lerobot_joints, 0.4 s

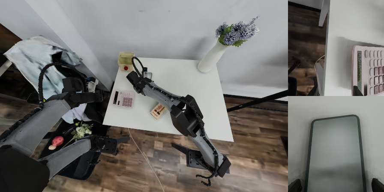R joints 50 148 124 -39 31 46, 451 84 20, 65 -4 -76, -7 -100 0, 93. L joints 18 75 42 -32 23 5, 293 337 84, 49 -24 -84, 6 -95 31, 46. Camera 97 12 614, 38 10 -92, 12 -99 -6
{"right_j1.pos": 49.7, "right_j2.pos": 148.3, "right_j3.pos": 124.0, "right_j4.pos": -38.7, "right_j5.pos": 31.4, "right_j6.pos": 45.6, "right_grip.pos": 100, "left_j1.pos": 18.1, "left_j2.pos": 75.0, "left_j3.pos": 41.9, "left_j4.pos": -31.9, "left_j5.pos": 22.5, "left_j6.pos": 4.6, "left_grip.pos": 49}

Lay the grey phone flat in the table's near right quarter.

{"right_j1.pos": 48.4, "right_j2.pos": 152.5, "right_j3.pos": 128.5, "right_j4.pos": -38.0, "right_j5.pos": 32.5, "right_j6.pos": 44.0, "right_grip.pos": 100, "left_j1.pos": 27.8, "left_j2.pos": 82.2, "left_j3.pos": 37.9, "left_j4.pos": -31.0, "left_j5.pos": 48.3, "left_j6.pos": 7.5, "left_grip.pos": 49}
